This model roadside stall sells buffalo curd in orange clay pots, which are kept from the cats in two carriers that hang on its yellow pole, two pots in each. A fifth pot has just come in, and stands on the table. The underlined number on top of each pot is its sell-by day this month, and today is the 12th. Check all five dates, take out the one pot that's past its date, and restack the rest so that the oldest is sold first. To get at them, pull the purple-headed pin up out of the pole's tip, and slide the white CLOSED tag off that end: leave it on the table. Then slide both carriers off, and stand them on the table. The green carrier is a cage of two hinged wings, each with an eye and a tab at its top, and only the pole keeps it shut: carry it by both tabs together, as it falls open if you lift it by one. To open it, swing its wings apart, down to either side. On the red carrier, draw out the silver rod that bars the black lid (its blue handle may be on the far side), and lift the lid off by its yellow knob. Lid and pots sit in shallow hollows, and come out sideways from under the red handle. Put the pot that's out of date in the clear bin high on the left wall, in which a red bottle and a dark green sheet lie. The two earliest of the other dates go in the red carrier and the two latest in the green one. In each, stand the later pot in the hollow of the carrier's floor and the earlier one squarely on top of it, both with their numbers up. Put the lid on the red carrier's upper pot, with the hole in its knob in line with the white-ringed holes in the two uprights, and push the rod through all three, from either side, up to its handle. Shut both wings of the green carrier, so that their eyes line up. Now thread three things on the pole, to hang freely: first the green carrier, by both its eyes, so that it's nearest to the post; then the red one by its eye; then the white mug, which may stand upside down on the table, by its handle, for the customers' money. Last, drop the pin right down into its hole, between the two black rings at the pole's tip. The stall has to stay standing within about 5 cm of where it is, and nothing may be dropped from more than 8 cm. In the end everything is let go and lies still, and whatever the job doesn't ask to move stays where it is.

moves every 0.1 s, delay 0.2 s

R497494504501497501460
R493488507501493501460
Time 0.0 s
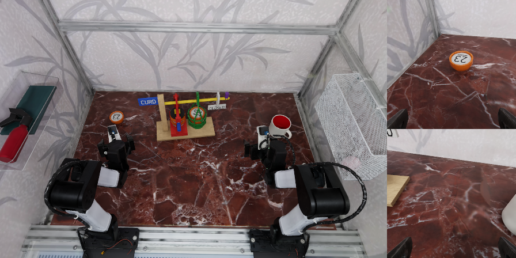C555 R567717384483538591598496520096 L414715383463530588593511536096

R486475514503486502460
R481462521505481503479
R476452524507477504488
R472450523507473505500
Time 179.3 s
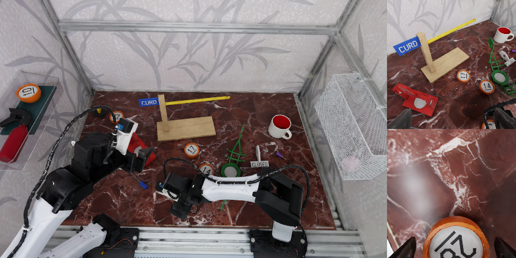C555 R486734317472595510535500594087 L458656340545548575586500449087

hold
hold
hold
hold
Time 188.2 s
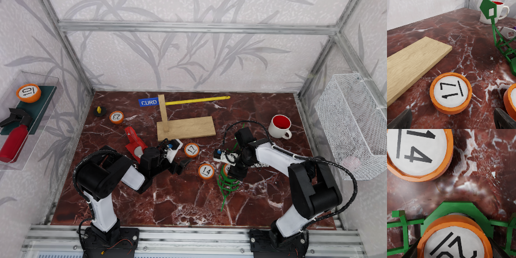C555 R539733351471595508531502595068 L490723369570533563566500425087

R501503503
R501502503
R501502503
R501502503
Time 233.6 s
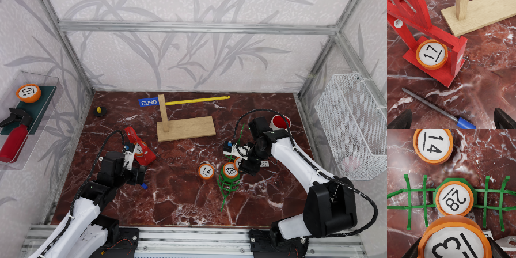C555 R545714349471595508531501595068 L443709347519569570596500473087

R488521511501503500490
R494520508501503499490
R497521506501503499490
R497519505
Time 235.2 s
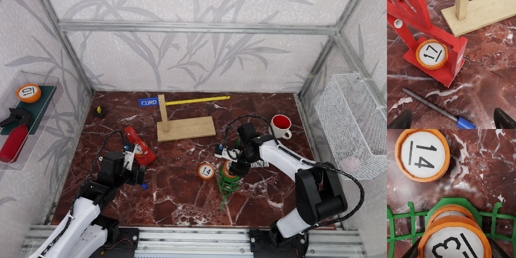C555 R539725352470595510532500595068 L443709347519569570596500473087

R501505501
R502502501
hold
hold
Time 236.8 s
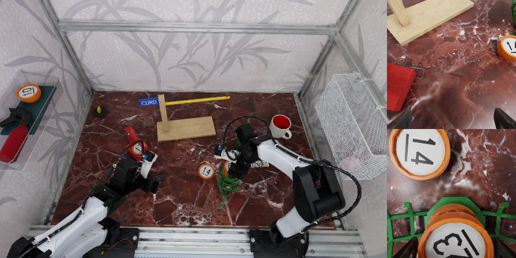C555 R540725351473596508533502594082 L465719343550562560580493440087

R499462502503500502500 L543497507512525490500
R499471500503500502500 L545496508512527490500
R501484497 L545494508513528489500
R500489498 L545488510515529488500
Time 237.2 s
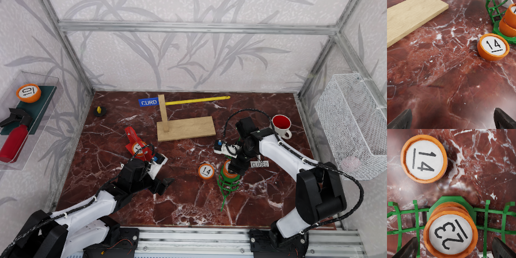C555 R539718353472596509533500594082 L475724344564559550567491426087

R499488501 L546482514517529486500
R499488502 L544480515518528486500
R498488503503500502500 L533480511516522488500
R498490503503500502500 L527483507514519490500
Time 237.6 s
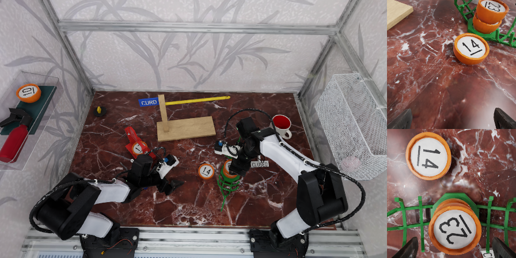C555 R540717351473596507533502594082 L487726346579551534545490411087

R499494502 L523487505512517491500
L522492506509516492500
L519495504508515494500
L513494502507511495500
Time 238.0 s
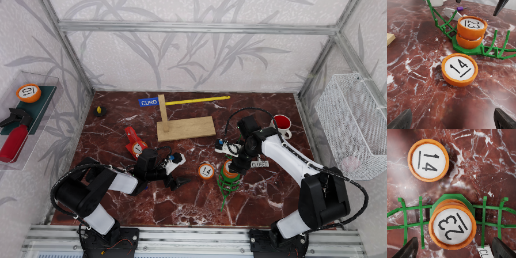C555 R540715352472596510533500594082 L495725348587542525530494405087

L510494501506510496500
L509497500505509496500
L510499501504509496500
L510500501504509497500
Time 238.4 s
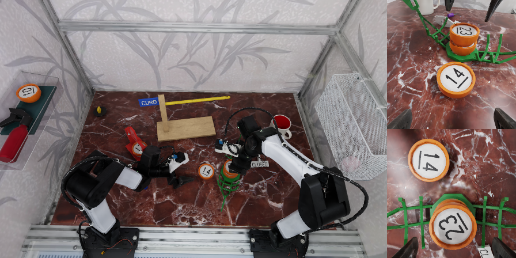C555 R540715352472596510533500594082 L498724349591538519522497402087

L511499501504509497500
L508498500504508497500
L506499498503506498500
L503501496502505498500
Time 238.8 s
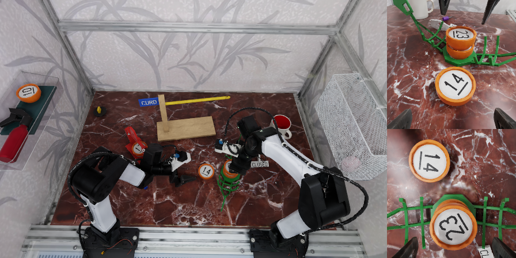C555 R539715352472595510533500594082 L501724350592536515516499401087

L502500497502504498500
L502501498501503499500
L502501498501503499500
L502501498
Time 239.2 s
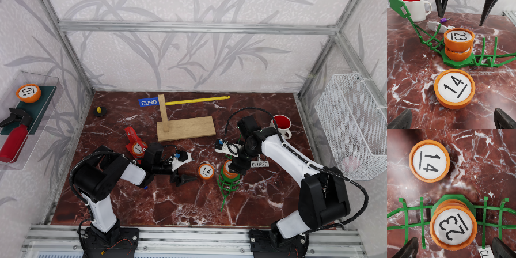C555 R539715352472595510533500594082 L501724350593535513515499401087

hold
hold
hold
hold
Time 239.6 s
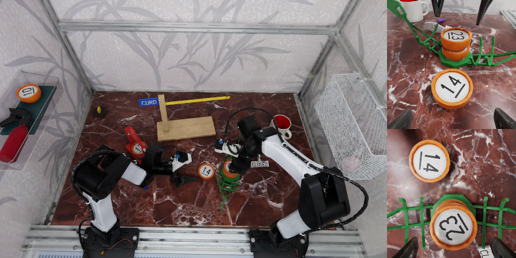C555 R539715352472595510533500594082 L502724349593534512512500401087

hold
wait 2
L507504501
L515508502
L523511504
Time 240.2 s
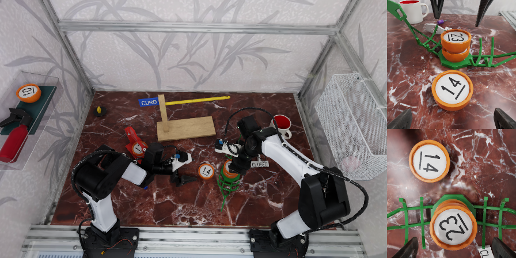C555 R539715352472595510533500594082 L502724350593534512512500401087

L525511505
L522508507500497500500
L514504508500496500500
L510505507500496500500
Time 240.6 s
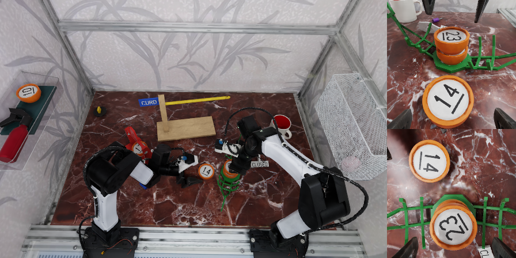C555 R539715352472595510533500594082 L510728349594534508509500400087

L508506506500496500500
L509508505499496500500
L507506504499496500500
L505505504499497500500
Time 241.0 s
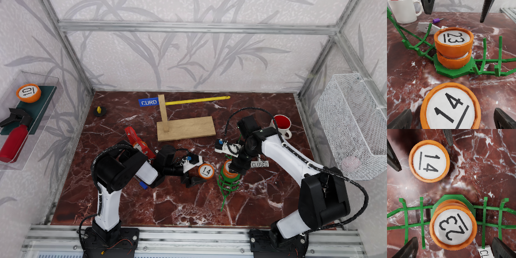C555 R539715352472595510533500594082 L513730350594534509510501400087

L503505505499497500500
L503508504499497500500
L503509503499497500500
L502507502499497500500
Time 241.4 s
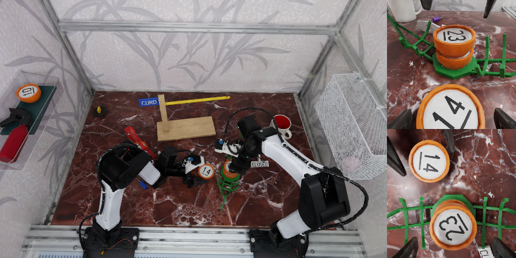C555 R539715352472595510533500594082 L514732351594533510510501401087

L502503503
L501499504
L501499503
L500500502
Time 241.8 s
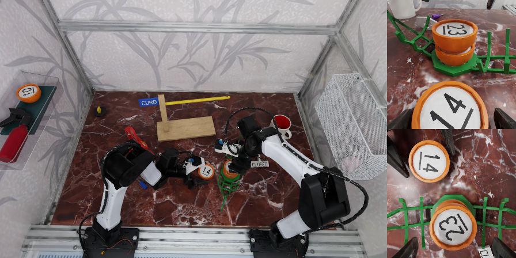C555 R539715352472595510533500594082 L515733350594533510510501401087

L500501502
hold
hold
hold
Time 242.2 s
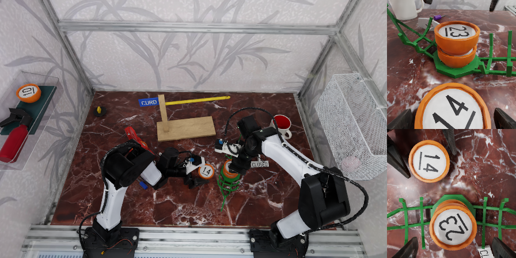C555 R539715352472595510533500594082 L515733351594533512512501401087

hold
hold
hold
R502495509500499500460 L500501499500500500470
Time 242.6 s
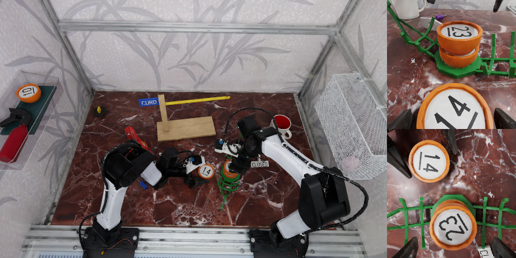C555 R539715352472595510533500594082 L515733351593533512513501401087

R505489518500499501460 L500501499500500500470
R508483527500499502460 L500501499500500500485
R512480529499499502460 L499501499500500500491
R512482525498498502465 L499501499500500500491
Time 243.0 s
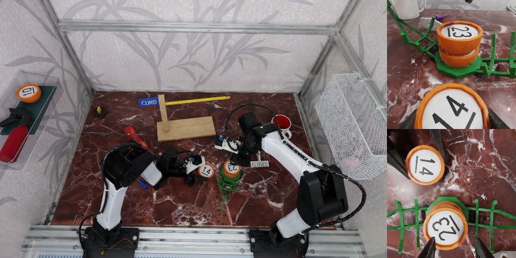C555 R540711358470595512534498594035 L515733351593533513513501401068

R512483524497497502487 L499501499500500500491
R512484523497497503500
R513484525497497503500
R509489515496497502500
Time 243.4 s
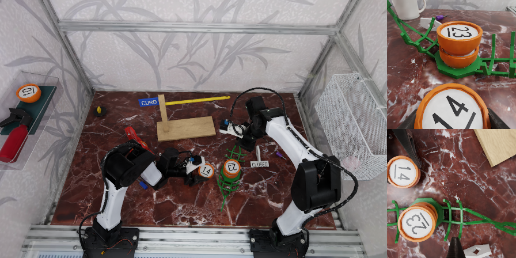C555 R544703371468594515534497594000 L515733351594533513513501401068

R510494516497499504500 L499494499
R511497519497501507500 L499488499
R514497529499504509500 L499482499
R511499523499503507500 L499481500
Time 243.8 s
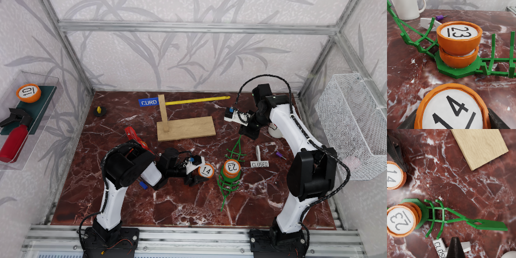C555 R548699380464592516535497594000 L515733351594533513513501401068

R509500523500504509500 L489475500501498500490
R509500527501505511500 L479470499501496499490
R509500531502506512500 L474469498502495499490
R510501531503506511500 L467471503503493498490
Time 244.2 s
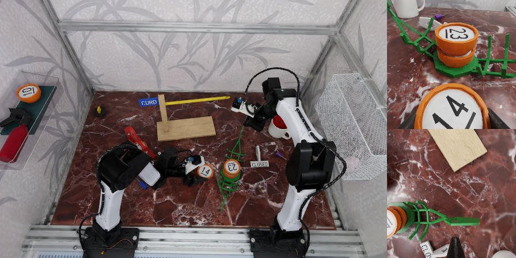C555 R552698389458589520541498591000 L512730348593536512514498401068

R508501527502506510500 L462476503503493498490
R505500525502505509500 L457482500502492499490
R502499518502504507500 L471484500503496498490
R503502517501504507500 L472482498504497498490
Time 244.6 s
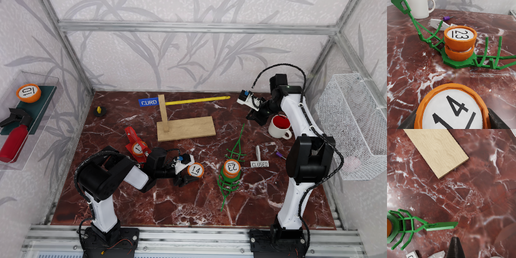C555 R557698399453584527547498588000 L499725349591537521524498403068

R504503517501503508500 L469482497504497498490
R506505522501504509500 L460481495504495498490
R505506517501503507500 L472482497505497498490
R500512511500498505500 L473484496504498498490
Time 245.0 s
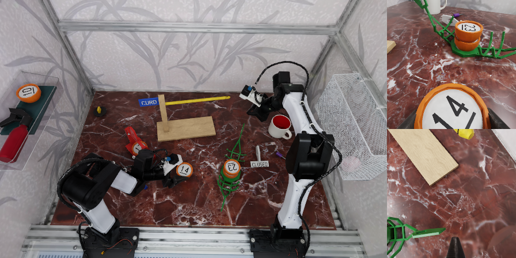C555 R558698404449580531550499587000 L488723348589536529532497405068

R495517506500493504500 L469486494503498499490
R492523504500490504500 L459486493503496499490
R494520501500491503500 L472487493503499499490
R493523500500489503500 L473489491502500499490
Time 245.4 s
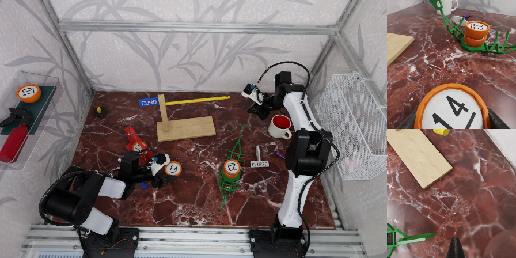C555 R559702407445578530548500588000 L477720348586535537540499408068

R492526500501486503500 L470491489501499499490
R491532501501484503500 L460489488501497499490
R492527498500487503500 L474490489
R492527496499486503500 L476493486500501499490
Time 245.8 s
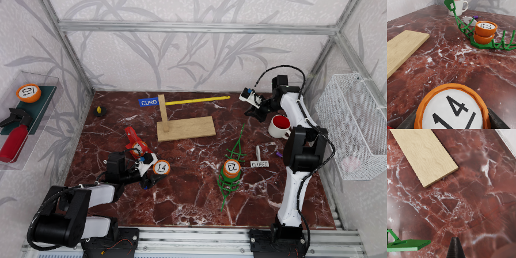C555 R557709409441577524538499593000 L465717348582535545548501412068

R491526495500485503500 L473494485499501499490
R492520496500487503500 L476491489
R494516493498492503500 L478486490503501499490
R496508492497495502500 L479485489503502498490
